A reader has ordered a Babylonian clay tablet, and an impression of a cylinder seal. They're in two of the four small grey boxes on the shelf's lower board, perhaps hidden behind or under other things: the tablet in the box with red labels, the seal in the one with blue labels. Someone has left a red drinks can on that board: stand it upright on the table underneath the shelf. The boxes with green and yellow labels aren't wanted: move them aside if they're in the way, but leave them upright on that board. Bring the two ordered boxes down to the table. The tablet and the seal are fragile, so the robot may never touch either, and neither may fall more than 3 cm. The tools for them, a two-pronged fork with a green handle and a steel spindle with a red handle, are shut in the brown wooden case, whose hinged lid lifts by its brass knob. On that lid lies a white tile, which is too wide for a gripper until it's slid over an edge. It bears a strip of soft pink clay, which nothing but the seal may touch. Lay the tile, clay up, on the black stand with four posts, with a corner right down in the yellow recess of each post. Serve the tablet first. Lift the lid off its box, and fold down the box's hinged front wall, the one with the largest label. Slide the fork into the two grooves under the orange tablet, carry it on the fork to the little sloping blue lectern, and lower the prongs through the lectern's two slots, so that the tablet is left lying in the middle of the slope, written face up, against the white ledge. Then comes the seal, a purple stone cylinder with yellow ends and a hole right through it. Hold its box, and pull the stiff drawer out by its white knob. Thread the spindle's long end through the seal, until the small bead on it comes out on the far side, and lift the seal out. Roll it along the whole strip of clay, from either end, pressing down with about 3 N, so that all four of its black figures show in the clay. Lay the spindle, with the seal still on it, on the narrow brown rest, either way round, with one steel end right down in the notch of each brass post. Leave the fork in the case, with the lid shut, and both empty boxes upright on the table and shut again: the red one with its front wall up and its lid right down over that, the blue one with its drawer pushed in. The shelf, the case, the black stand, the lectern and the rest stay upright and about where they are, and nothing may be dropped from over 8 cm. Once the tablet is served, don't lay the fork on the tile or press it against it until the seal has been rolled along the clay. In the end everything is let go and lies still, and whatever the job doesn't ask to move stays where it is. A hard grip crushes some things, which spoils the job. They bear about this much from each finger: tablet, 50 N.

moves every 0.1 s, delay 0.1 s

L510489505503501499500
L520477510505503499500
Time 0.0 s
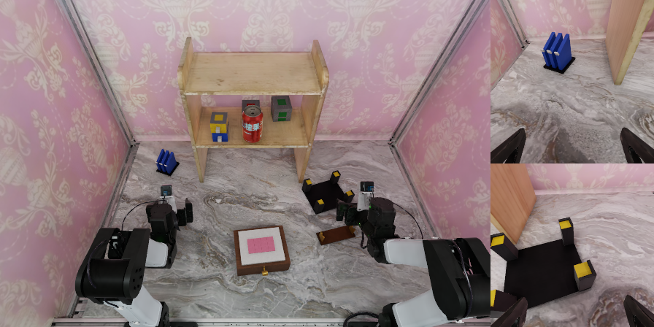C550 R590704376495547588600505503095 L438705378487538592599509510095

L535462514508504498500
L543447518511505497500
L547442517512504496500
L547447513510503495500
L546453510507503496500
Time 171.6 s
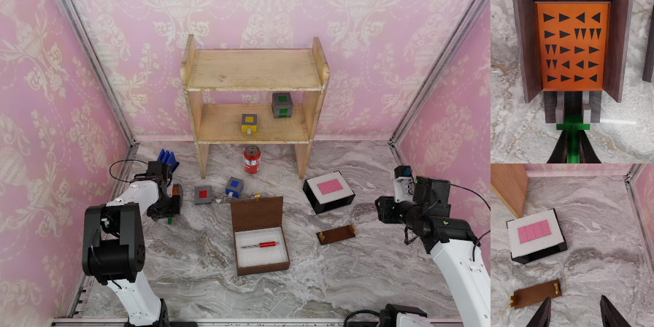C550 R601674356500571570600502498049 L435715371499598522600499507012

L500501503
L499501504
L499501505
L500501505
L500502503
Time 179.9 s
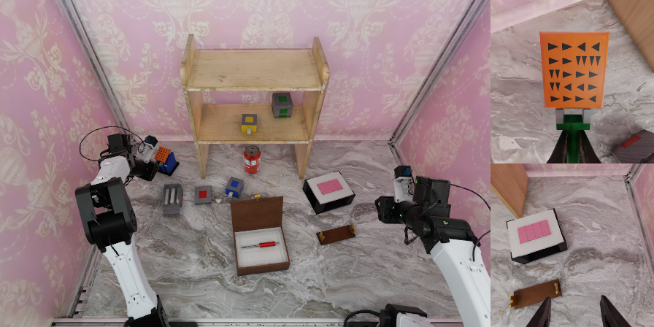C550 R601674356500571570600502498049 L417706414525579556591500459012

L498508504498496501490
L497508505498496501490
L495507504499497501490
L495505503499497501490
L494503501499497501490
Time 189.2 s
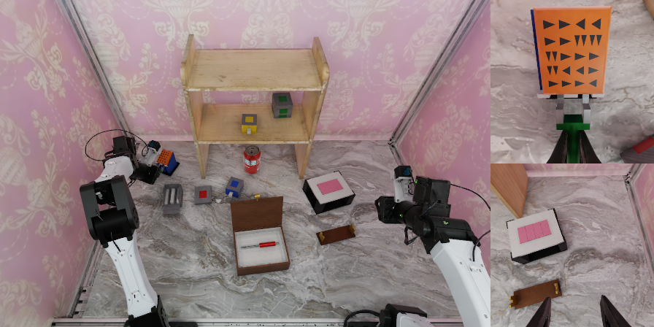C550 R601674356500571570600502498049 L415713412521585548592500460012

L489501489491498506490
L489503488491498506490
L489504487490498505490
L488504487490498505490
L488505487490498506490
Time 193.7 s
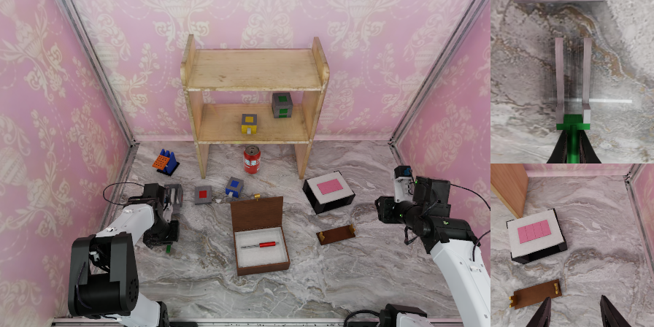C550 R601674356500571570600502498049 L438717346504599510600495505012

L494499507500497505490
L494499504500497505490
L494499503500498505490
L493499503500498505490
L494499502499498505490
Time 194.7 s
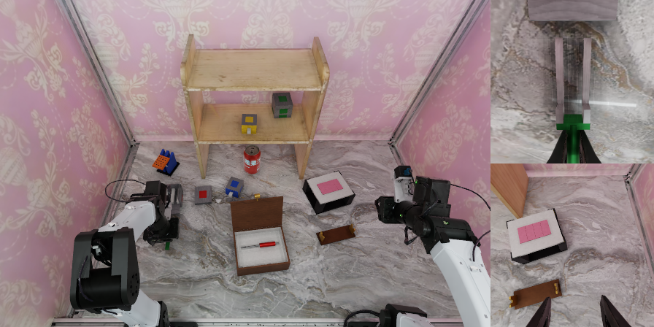C550 R601674356500571570600502498049 L437717348499599511600500507012

L501501498
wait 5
L500500503
L500500507
L500499510
L500499512
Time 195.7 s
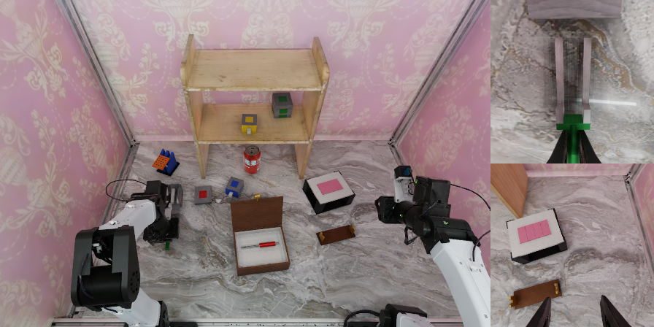C550 R601674356500571570600502498049 L437717349499600509600500507012

L500499511
L500499511
L500499510
L500499510
L500499507
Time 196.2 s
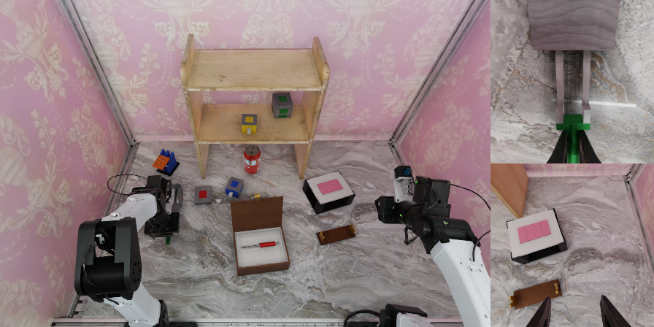C550 R601674356500571570600502498049 L436717354499600510600500507012

L500500503
L501495501
L501491501
L501487502
L500484503
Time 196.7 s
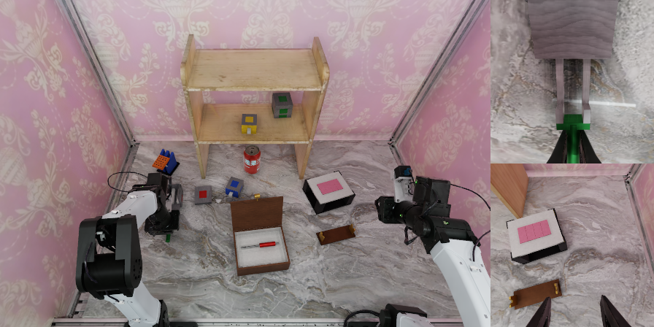C550 R601674356500571570600502498049 L436715355499600509600500507012

L500484504
L500483506
L500485508
L500489508
L500493507
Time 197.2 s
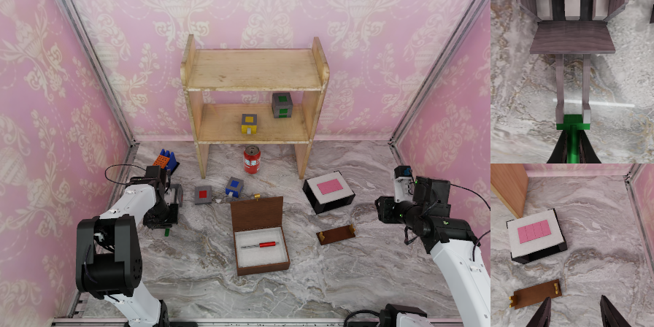C550 R601674356500571570600502498049 L436710358499599510600500507012

L500497504
L500498505500500499490
L500498506
L500498508
L499499506
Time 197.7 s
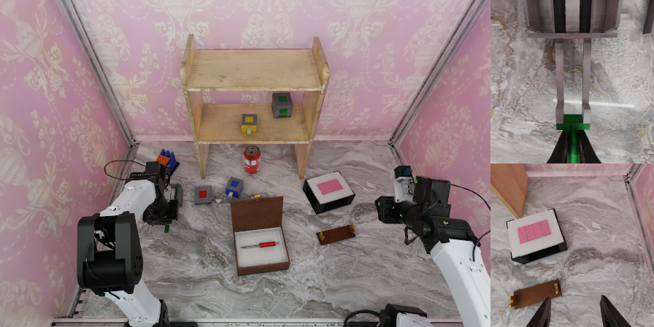C550 R601674356500571570600502498049 L436709360499600510600500507012

L499499504
L500499502
L500499502
L499499502
L499499502
L499499502
L500499502
L500499502
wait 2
L501495495
L501490488
L504480478501501500490
L506471468501503500490
L516473461500509500490
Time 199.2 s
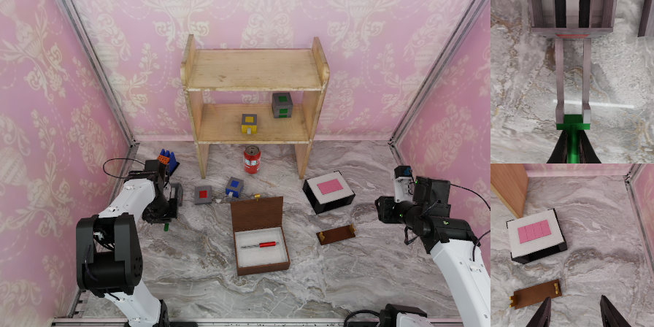C550 R601674356500571570600502498049 L436706359499599511600500507012

L526481458499515499490
L525493465496515499490
L526497465496517499490
L527496466497518499490
L523497470498516500490
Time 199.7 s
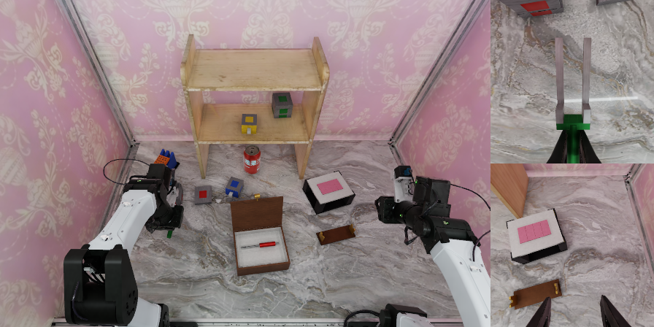C550 R601674356500571570600502498049 L445698348502599513599500489012

L525495471499517499490
L527497471499519499490
L533499469499522499490
L535499469499524499490
L533500474500523499490
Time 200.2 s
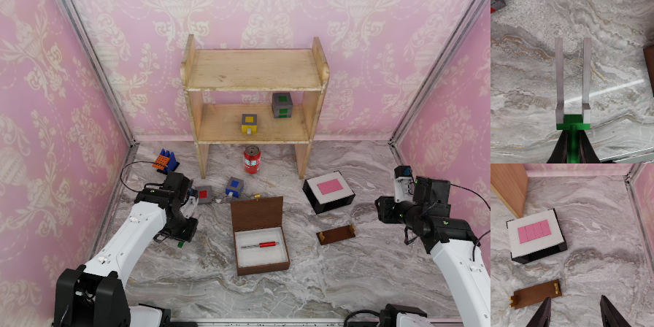C550 R601674356500571570600502498049 L458695339506599514593499464012

L532502477500523499490
L530503481500522499490
L529503484501520499490
L527503486501519499490
L526503487502518498490
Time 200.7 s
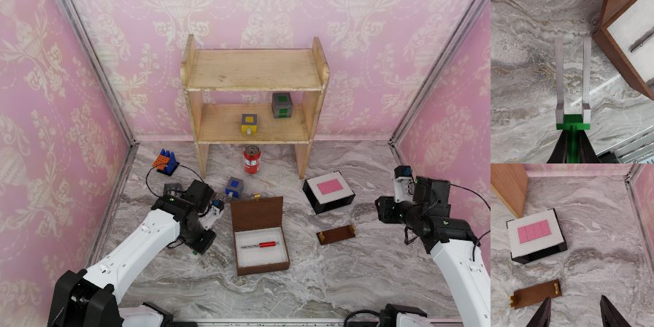C550 R601674356500571570600502498049 L470695334510599512581499441012

L526503488501518498490
L527504488501519498490
L530505488501520499490
L534505490502522499490
L536505493502523498490
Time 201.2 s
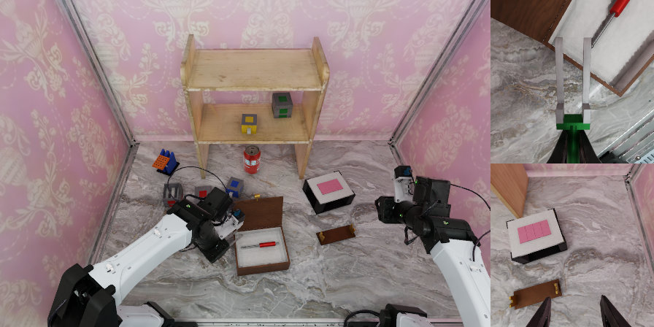C550 R601674356500571570600502498049 L482696329514599509561499421012

L537504497503523497490
L537505502503523497490
L536506503503523497490
L535507505503522497490
L533507506503521496490
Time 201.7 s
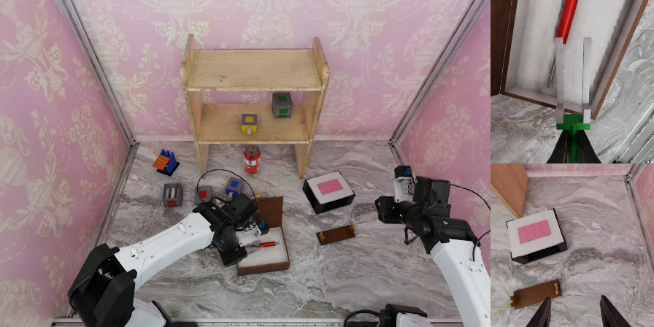C550 R601674356500571570600502498049 L495700328517598506537499407012

L531508506503520496490
L529510505502519497490
L522513503502516497490
L516515501501512498490
L510514500501508498490
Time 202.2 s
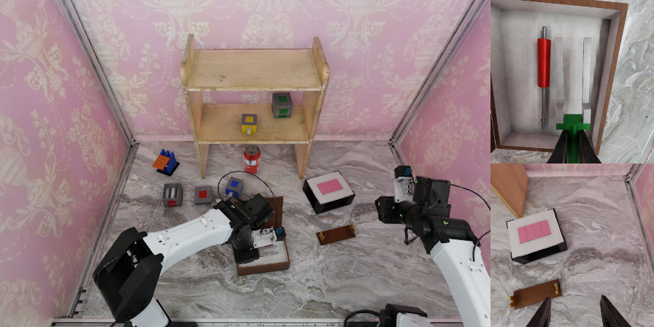C550 R601674356500571570600502498049 L504704331519598504518500402012

L508514498500506498490
L505512496499505499490
L502513495499504499490
L500514494499503500490
L499516493498503500490
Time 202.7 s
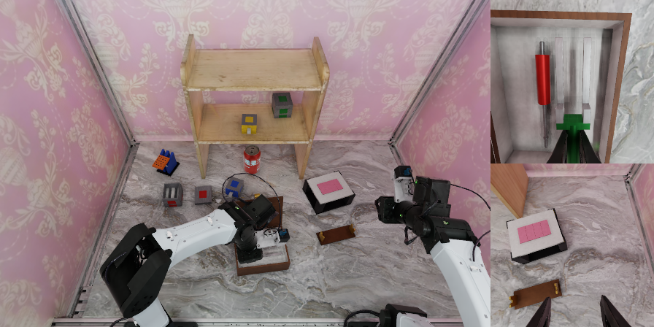C550 R601674356500571570600502498049 L506707332520598505515502401012

L500516494498503500490
L500514494
L500511494
L499508494
L499507494
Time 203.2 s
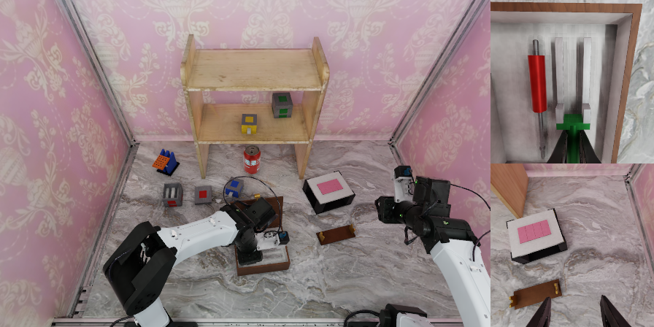C550 R601674356500571570600502498049 L507710332520598504514501401012

L498507493
L498507493
L498507493
L498505494
L500503496
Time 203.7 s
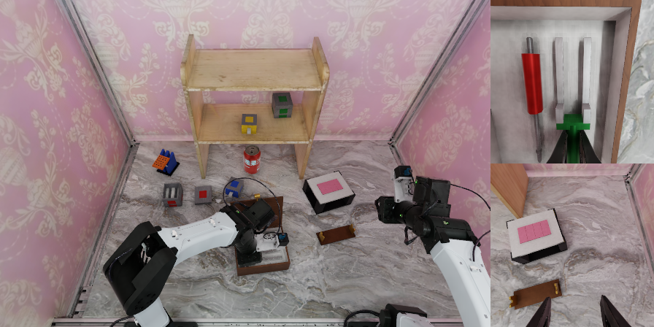C550 R601674356500571570600502498049 L506711331520598503513500401012

L501501498
hold
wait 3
L502488502501499499490
L504476504502499498490
L502462505502499498490
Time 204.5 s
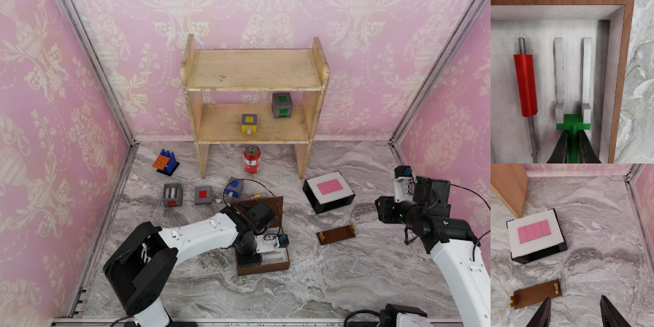C550 R601674356500571570600502498049 L506711330520598502512499401012

L501450506503498497490
L486451503503495497490
L470457500502491499490
L465468498500491500490
L460475498499489501490
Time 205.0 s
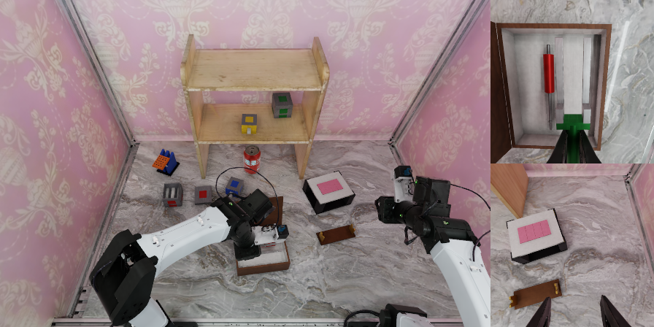C550 R601674356500571570600502498049 L503697332524597506517502401012

L456479496498488501490
L454480494498488501490
L449471497500486500490
L446465500501485499490
L447466502502485498490
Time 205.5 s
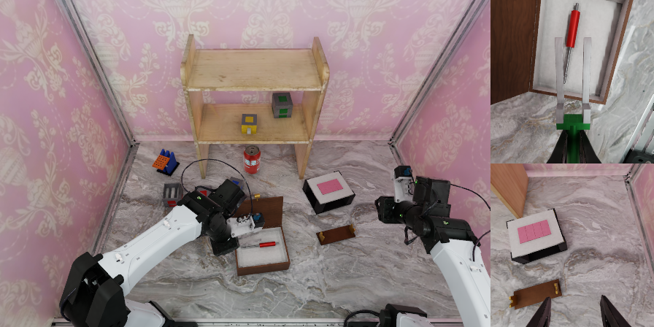C550 R601674356500571570600502498049 L486689333523597510534502406012

L452469503502487498490
L459471504503489498490
L460474507503490498490
L459477508503490498490
L459479508504490498490
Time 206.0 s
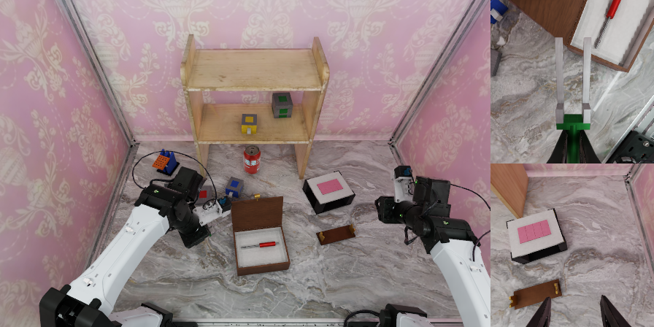C550 R601674356500571570600502498049 L469682336522596516551503414012

L460483509504491498490
L460485511504491498490
L461486513504491498490
L462489517504491498490
L464493519503492498490
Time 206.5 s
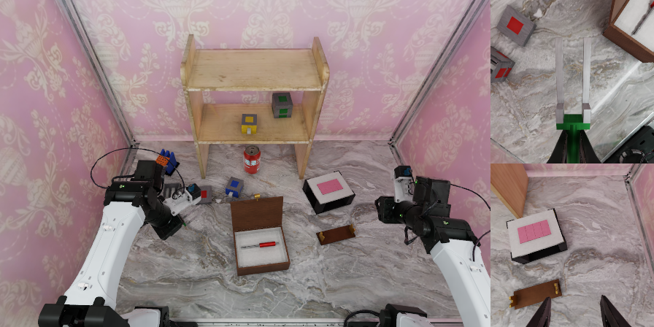C550 R601674356500571570600502498049 L450678342520595522566503425012

L464496520503492499490
L464496522504492499490
L463494524506491499490
L463494526506491499490
L463496527506491499490
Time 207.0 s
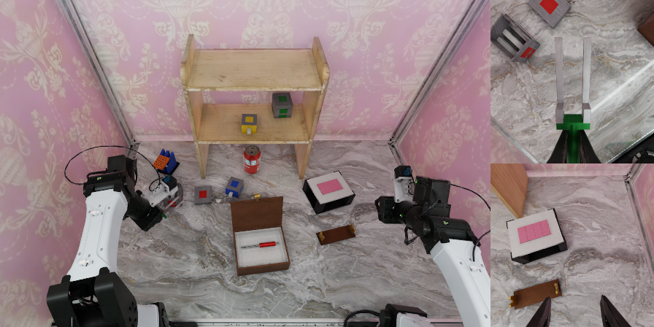C550 R601674356500571570600502498049 L436681348518596523576501435012

L463498529506491499490
L464499529506490499490
L466503530506491499490
L467505532506491500490
L468507533506491500490
